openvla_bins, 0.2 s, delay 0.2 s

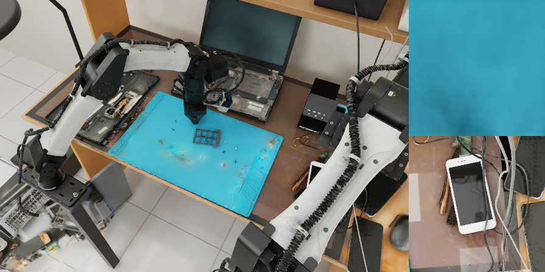R 291 28 617, 23 23 95, 85 42 -31, 94. L -30 -58 1049, -1 62 78, 7 78 -62, 21. Camera 809, 0 -61 -79

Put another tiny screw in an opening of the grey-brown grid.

128 128 128 128 128 128 255 128 128 127 128 127 129 0
